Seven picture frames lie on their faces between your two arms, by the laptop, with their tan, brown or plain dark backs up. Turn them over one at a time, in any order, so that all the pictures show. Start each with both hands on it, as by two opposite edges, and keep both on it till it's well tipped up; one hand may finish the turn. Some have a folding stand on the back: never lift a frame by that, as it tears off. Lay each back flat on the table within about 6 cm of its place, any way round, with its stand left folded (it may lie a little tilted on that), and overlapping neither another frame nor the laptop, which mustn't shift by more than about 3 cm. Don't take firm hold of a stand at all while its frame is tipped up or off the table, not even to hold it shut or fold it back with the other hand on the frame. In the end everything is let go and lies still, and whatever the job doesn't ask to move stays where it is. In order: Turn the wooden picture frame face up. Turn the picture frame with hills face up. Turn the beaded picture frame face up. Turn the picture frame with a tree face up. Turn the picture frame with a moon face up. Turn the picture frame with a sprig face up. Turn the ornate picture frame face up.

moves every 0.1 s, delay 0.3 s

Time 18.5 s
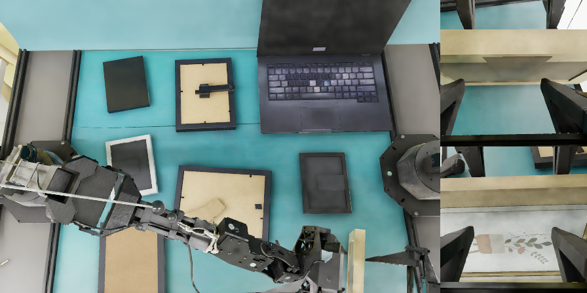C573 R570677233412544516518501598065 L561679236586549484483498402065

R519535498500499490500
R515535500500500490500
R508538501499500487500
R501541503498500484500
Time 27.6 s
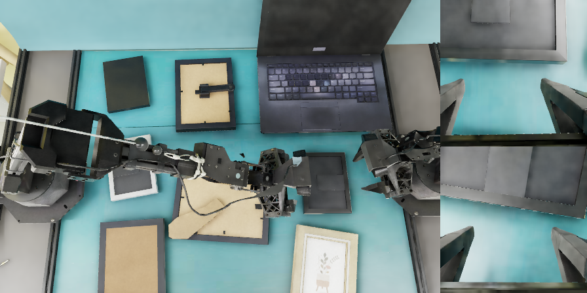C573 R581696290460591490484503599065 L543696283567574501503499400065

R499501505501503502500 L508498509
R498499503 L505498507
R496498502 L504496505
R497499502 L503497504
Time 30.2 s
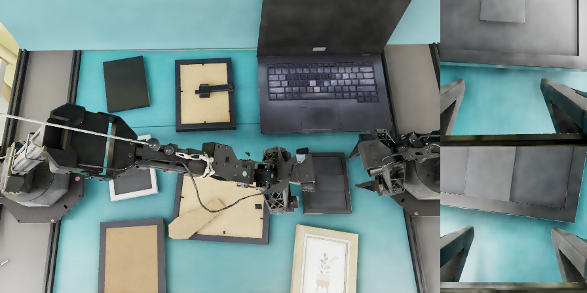C573 R580701292457590495486499599065 L545702286566575502506498400065

R503505498 L500507499
R503503499 L499506500
R502502499 L498506499
R502502499 L497506500
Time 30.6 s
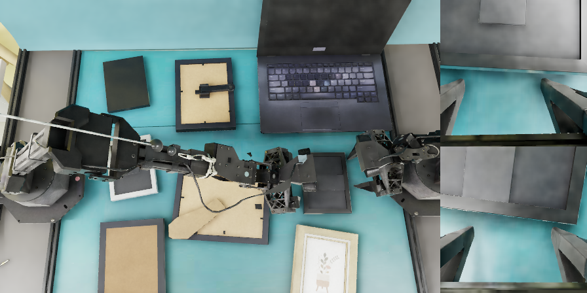C573 R579702292459591495486500599065 L546703286566575503506498400065

R502502499 L497506500
R502501499 L497506500
R503501499 L497507500
R502501499 L498505500
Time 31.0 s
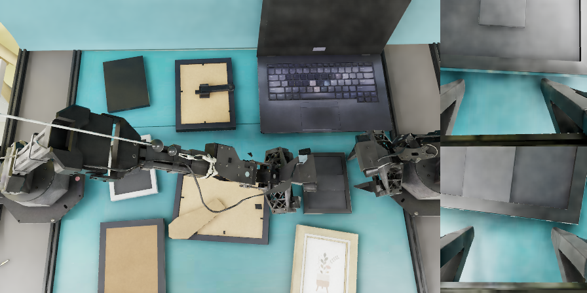C573 R579702292459591494487500599065 L547703286566575503506498400065

R502501499 L498505499
R502501499 L497506499
L497506500
L497506500
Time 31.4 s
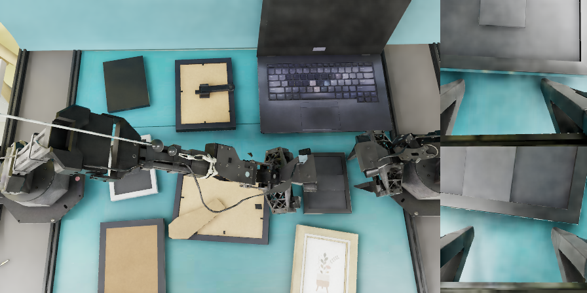C573 R580702292459591495486500599065 L547703286566575503506498400065

L497506500
L497506499
L498503500
L498501501
L503500501
L507500501
L507501501
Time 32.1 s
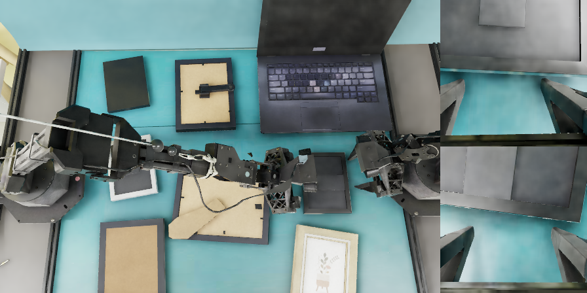C573 R580703292459591494486500599065 L547703286566575503505499400065

L506501502
L505501502
L505501502
L503501503
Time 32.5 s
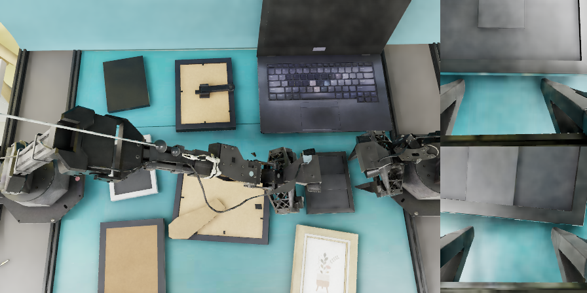C573 R580703292459591494486500599065 L549703286565576502505499400065

L504500503
L504501503
R498499501 L505499504
R498499501 L505499504501500498500
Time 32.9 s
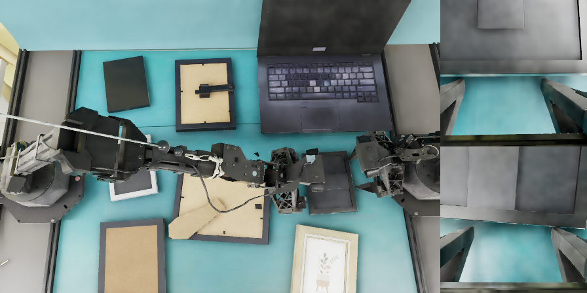C573 R581703292460591494486500599065 L550703286565576502506498400065

R497499501 L505499504
R497498501 L504499504
R497498501 L504499505
R497498501 L504499505
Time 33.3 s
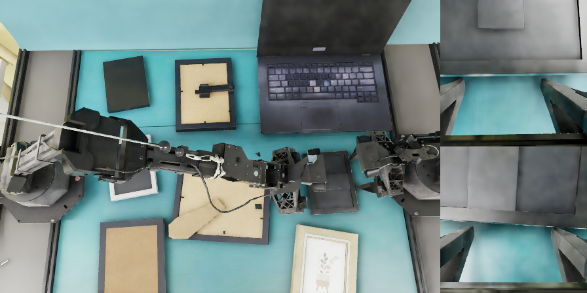C573 R581703292460592494487501599065 L551703286564576503506498400065

R496498501 L504498504
R497498501 L504499505
R496498501 L504498505
R497498501 L504498505
R496498501 L504498504
R496498501 L504498505
R496498501 L504499505
R496498501 L503500505
R496498501 L504498505
R496498501 L504499505
R496498501 L504498504
R497498501 L504499505
R497498501 L504498504
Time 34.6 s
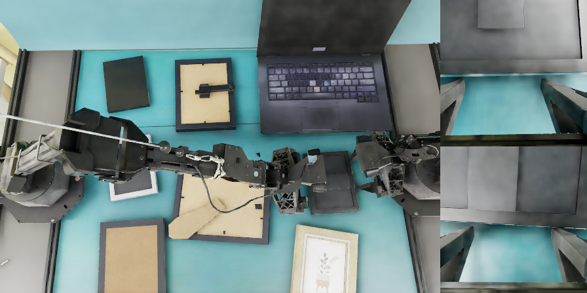C573 R581703292461592494487501599065 L551703286565576503506498400065

R497498501 L503499505
R497498501 L504498505
R497498501 L506496503500499497500
R497498501 L508494502501499495500
R497498501 L508491502506500498500
R496497501 L507486503511501501500
R496497501 L508484504517501504500
R495497501 L510481504522502505500
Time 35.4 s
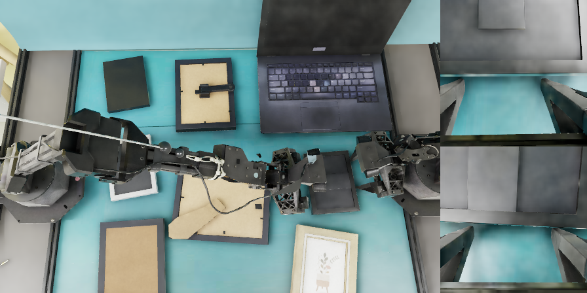C573 R581703292461592494487501599065 L551703286565576504508499400065

R495497501 L511480505522500503500
R495497502 L512478507520497501500
R495497502 L511480507514492496500
R495497502 L510480507508488492500
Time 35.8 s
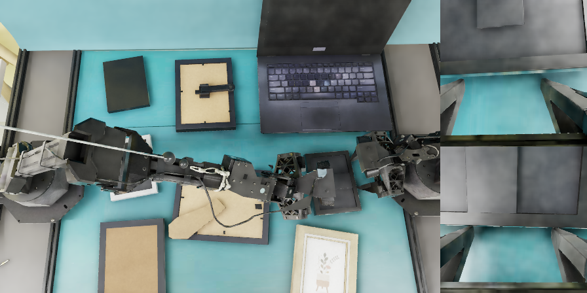C573 R582704292461592494487501599065 L552702285559579518507517402065

R495497501 L506476505505489488500
R495497501 L503473504503491487500
R495497501 L501473503503493488500
R495497502 L501471503502495491500
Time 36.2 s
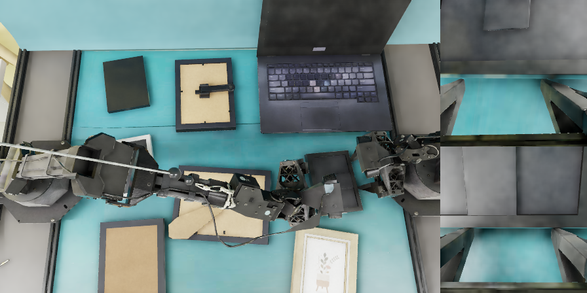C573 R582704292461592494486501599065 L553700286557575535518530406065

R496497502 L502472503502495489500
R497498501 L503473503503494486500
L506474504504496486500
L508473504504498486500
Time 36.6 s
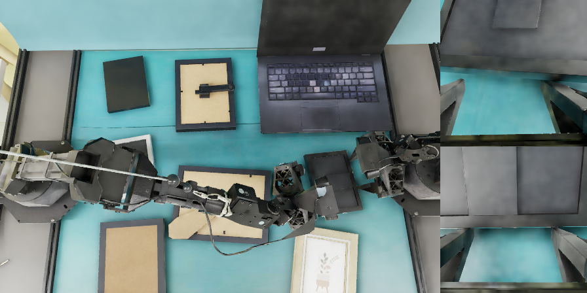C573 R581703292460592494485500599065 L552700286560569541529530409065

L509475503504500488500
L509476502503502489500
L507479500503502492500
L505482500502502495500
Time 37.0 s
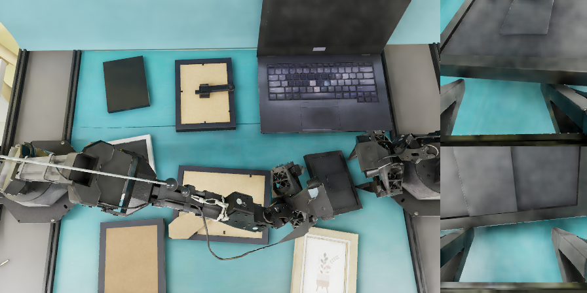C573 R580703292459591494486500599065 L553698287566559546538528412065

L503484501502501497500
L502485501
L501485501
L501485501
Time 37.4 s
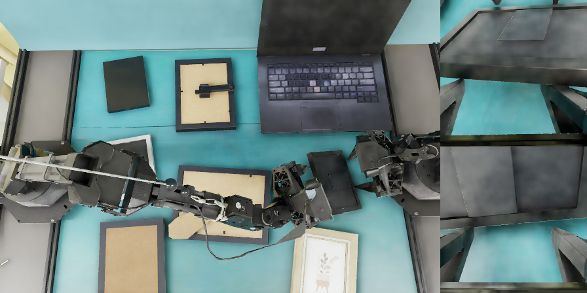C573 R580702292459591494486500599065 L555696287571554546537527411065

L501485501
L501485501
L501486501
L501489500
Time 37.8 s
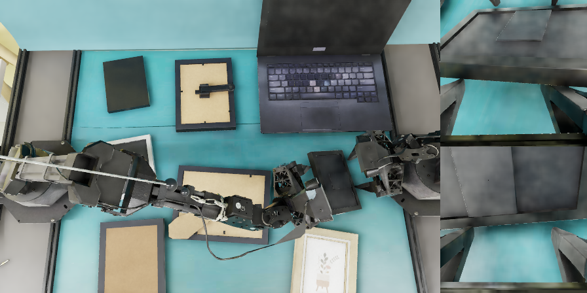C573 R580702292459591494486500599065 L555696287571553546537528411065

L501494500
L500498500
hold
hold
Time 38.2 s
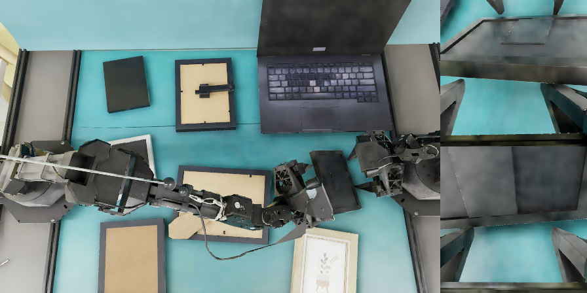C573 R580702292459591494486500599065 L556692287572552547538527411065

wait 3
R501501500499499500500 L504497500498502497500
L507496500497504495500
R499500501498500502500 L509493500495507495500
R496498500498500504500 L510490503494509495500
R491494499498501508500 L508490504494509495500
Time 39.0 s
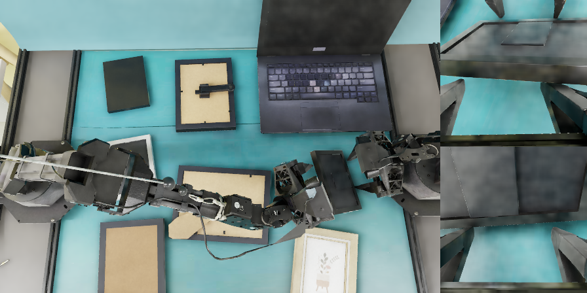C573 R580702292459591494485500599065 L556692286573551545538525411065

R487491499498501511500 L505493503494508495500
R483489499499502514500 L501495502495508495500
R480487499499504516500 L498497501495508496500
R478489497497502516500 L493498500495508497500
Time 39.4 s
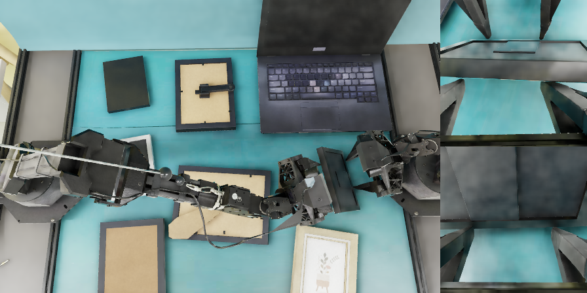C573 R578701291454588491483501599065 L559688286581549534530515406065

R483492498496502511500 L494499501498505499500
R480492499493502512500 L491499501498505499500
R473495498493501513500 L484498501496504498500
R466498498493501514500 L477498501496505499500
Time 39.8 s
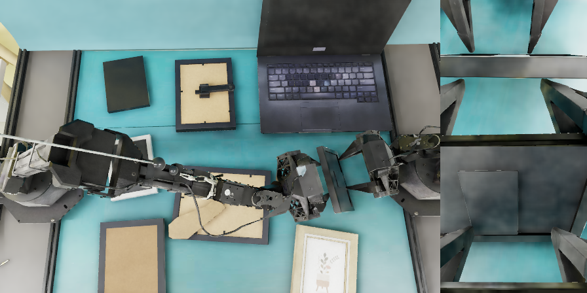C573 R572698290439579491483498598065 L558687286586546523523506403065

R462501498496503509500 L473498501499504500500
R459501500500504505500 L470499500500503500500
R465501499501502502500 L474500500
R469500499 L479501500501502500500
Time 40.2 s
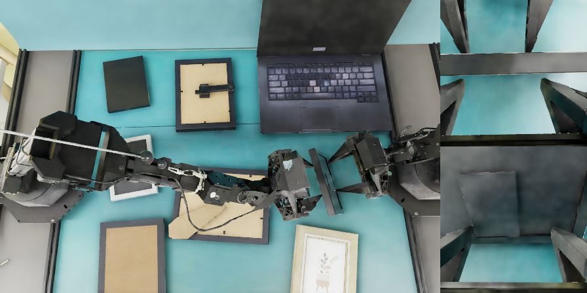C573 R564698289431571485481503598065 L552685285588546516518499402065

R485492502501501506500 L488504500
R500484503501500509500 L494505501
R511475504501501512500 L498507501
R519470506502502512500 L499506501
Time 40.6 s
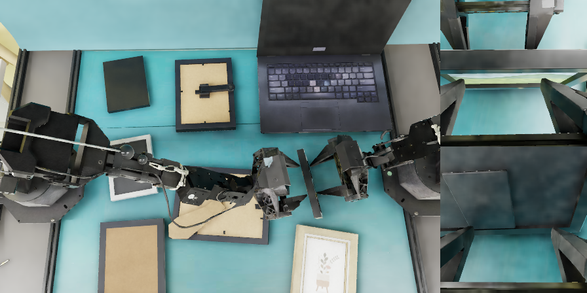C573 R555700288430570486484504599065 L544683284588545513516498401065

R521468506501502516500 L503506502
R522469505502502518500 L506506502
R514480503501501514500 L514507503
R505490501501498508500 L522508504
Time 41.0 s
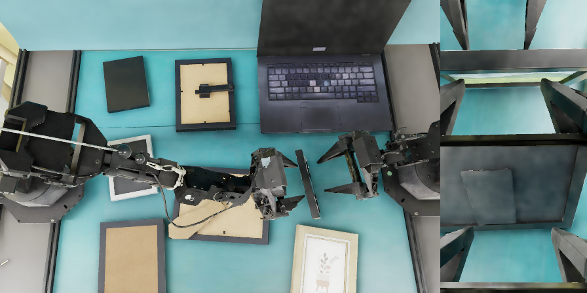C573 R560690289421560486485502599065 L543683284589545512515498401065

R500496499500498504500 L526512506
R500498500 L528515508
L525515507
R500498500 L521515506
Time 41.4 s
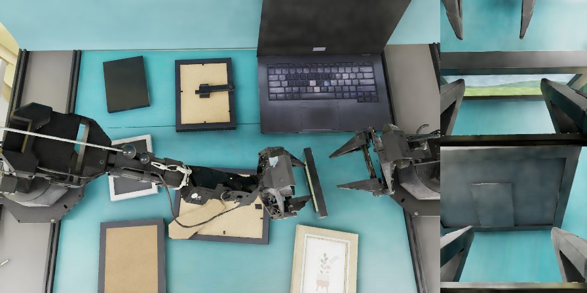C573 R563685290415550487486501599065 L548680284589543512514498401065

R499498501 L498521502499499506500
R498499502 L478526499500498509500
R498499501 L473526498500498509500
L474524496498500511500
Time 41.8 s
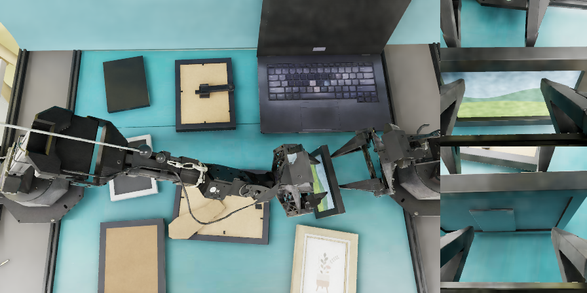C573 R563685289414549486485501599065 L555681286589544513515498401065

L475528493497503514500
L480526494496503512500
R500500500500499500500 L491531496496501510500
R500500500499498500500 L500535499497500509500
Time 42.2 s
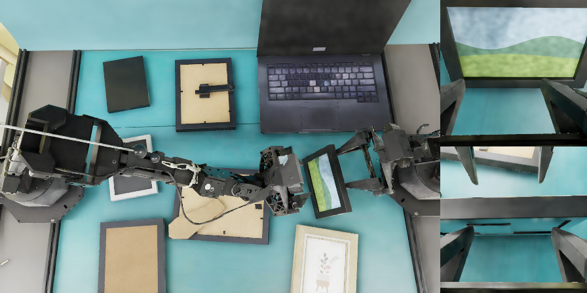C573 R563685290414549487486501599065 L547689286583555513516500401065

R501501501500499496500 L509536501497500507500
R501503502500500492500 L515536503497499505500
R503507499502498488500 L512526505498498504500
R504510497502497485500 L507520504499498503500
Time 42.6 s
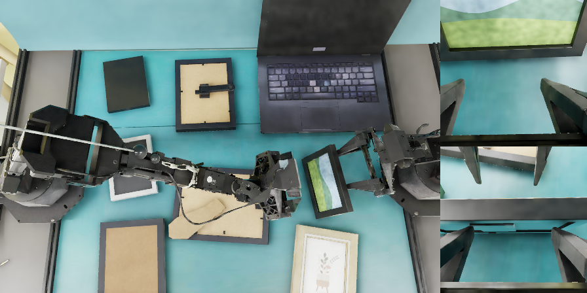C573 R564686289415550486484501599065 L544696284577563509513499401065

R503508500504499486500 L504515501498499502500
R501505505507501488500 L503515501
R504508506507501489500 L503513501
R508512505505499489500 L501515502500500503500
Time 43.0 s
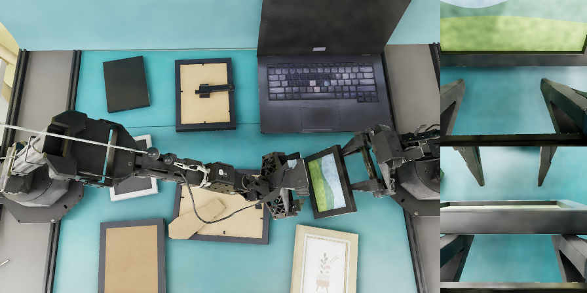C573 R565689289424563485485505599065 L548700285576565509514498401065

R509513506504499489500 L500514502500499503500
R510513506504500489500 L500514502499499503500
R514514507504500488500 L500514502499499503500
R516514505504499489500 L500511500
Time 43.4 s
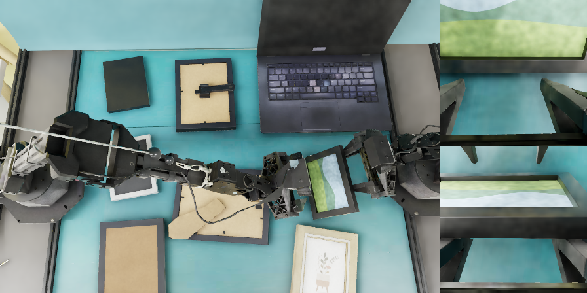C573 R568693289434574489486502599065 L549700285575565509514498401065

R514512505503498491500 L500511501
R510511505503498490500 L499509501500500503500
R509512505502500488500 L499506501500500503500
R504507504502499492500 L499502501
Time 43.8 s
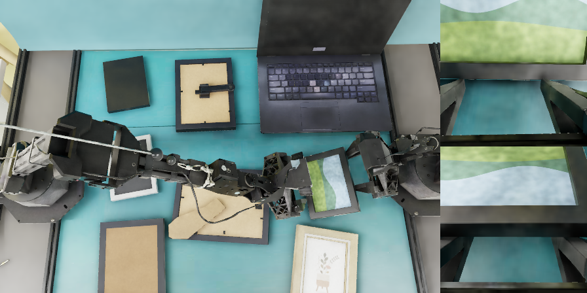C573 R573699290445583491486501599065 L549702285575566509515497401065

R501501503503498496500 L500502501
R500498504502499498500 L500502501
R501498504502499499500 L500502501
R501497504503500500500 L499502501500501502500
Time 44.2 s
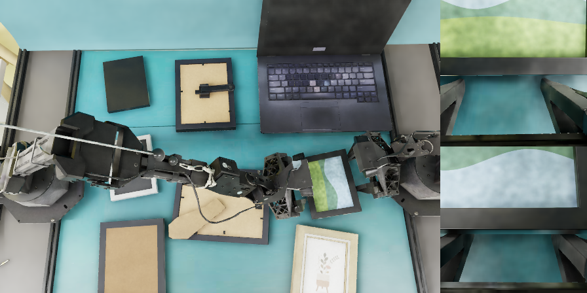C573 R577703291456589491486502599065 L549703285573567509515498401065

R501497505503501500500 L500502501
R502498504 L500502501
R504497504 L498502501
R506497504 L497502501500500502500
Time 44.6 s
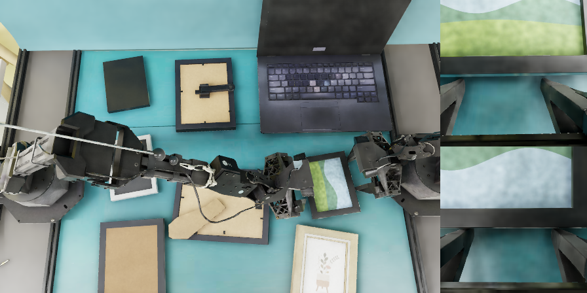C573 R579703291458590492486502599065 L549703285573568509514499401065

R506498504 L496502501
R504499503 L497502500
R502500503 L497502500
R501501503 L496502501
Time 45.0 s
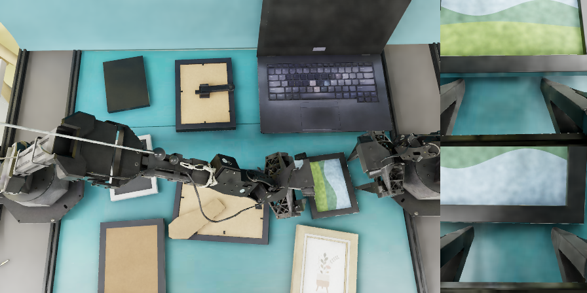C573 R580701291457590493484500599065 L549703285572569509513499401065

R501501503 L497502500
R501501503 L496502501
R501500502 L497502500
L497502500
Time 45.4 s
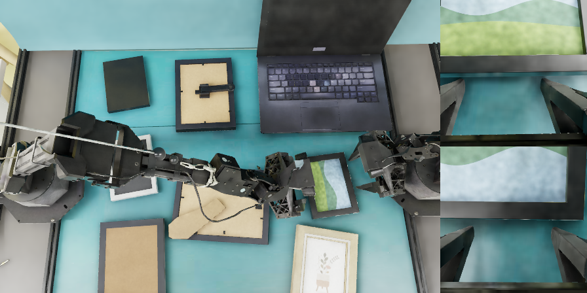C573 R580701291457590493484500599065 L549703285572569509513498401065

L497501500
L497502500
L497501500
L497502500
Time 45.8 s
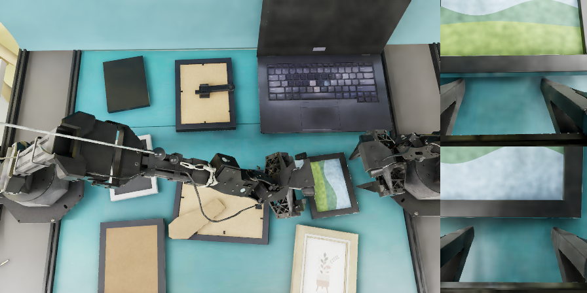C573 R581701292457590494485500599065 L549703285572569509513498401065

L497502500
L497502500
L497502500
R501494500 L494494500
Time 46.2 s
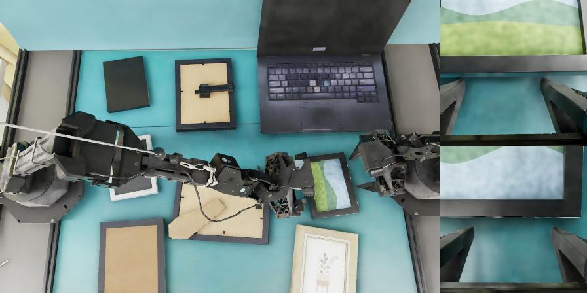C573 R581701292457590494485500599065 L549703285572569509513498401065

R503487501 L492486500500499500500
R502477501499499502500 L491474499500499498500
R500468503500499504500 L492463498501500496500
R488468502500500506500 L486455496500502496500
R477471500499499507500 L480450493498504496500
R472475499499498507500 L476454493497504496500
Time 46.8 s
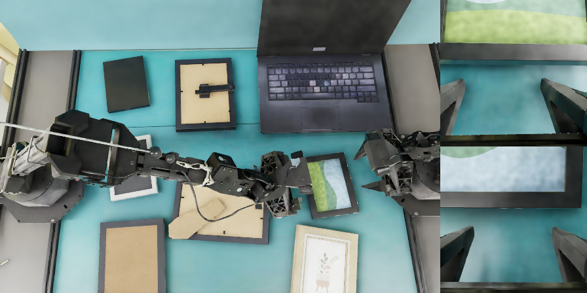C573 R583697291457590492485501599065 L546702286570571510516498401065

R471481498499499507500 L471464494496504497500
R471487497499500507500 L466475494496504498500
R471489496499501507500 L464481495496504499500
R470491496499502506500 L462483495496505498500
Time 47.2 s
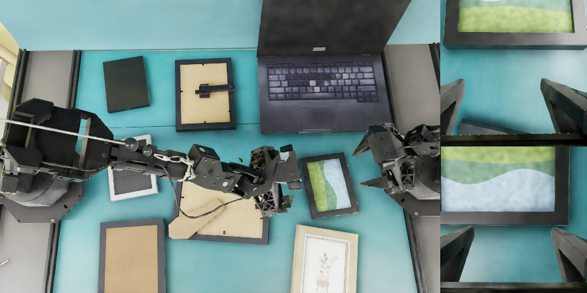C573 R577689291452587491485502599065 L538692285571570507514496401065

R470493496499503506500 L462484495496504498500
R470494496499502506500 L463486496496504498500
R469494495500502507500 L462486496496504498500
R468493494500503507500 L461488496496504498500
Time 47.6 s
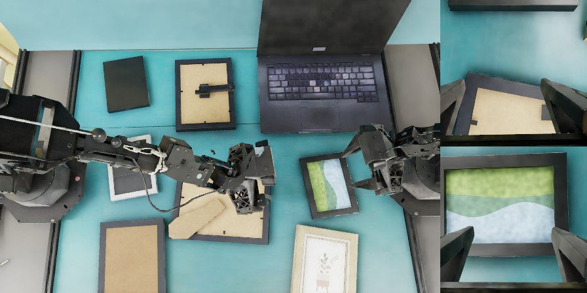C573 R569687290447584491488503599065 L524690285570572502510492401065

R468493492500503507500 L462488496496504498500
R467493491500503507500 L461490496497504498500
R465493491500503507500 L460491496498504498500
R465493490499503507500 L461493496498503498500
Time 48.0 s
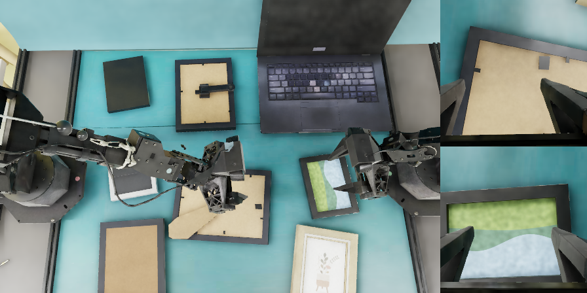C573 R561687288442581492491504600065 L510688284570572497509487401065

R464496489500503507500 L461494496499502497500
R463499488500504508500 L460495495499502497500
R464501487500504508500 L461497495498501497500
R466504487501503508500 L463505493500502497500
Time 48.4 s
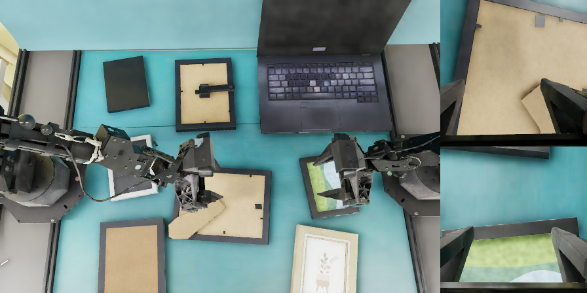C573 R550688284438578494496504600065 L494686284570571493506485401065

R468508487503502507500 L464512493502503497500
R472508488503501507500 L468514491502502497500
R476505489502501506500 L473513493503501498500
R480503491502501506500 L478513495504501499500
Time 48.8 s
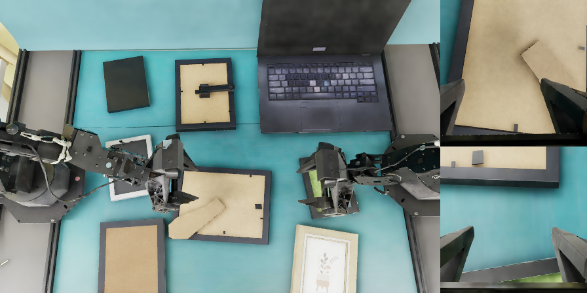C573 R541691281434575498502504600065 L483687284572569493504485401065

R482500491502501505500 L482511497504501498500
R485499492501500505500 L485510498504501499500
R487497493501500504500 L487509497504501499500
R489496494501500504500 L488509498504501500500
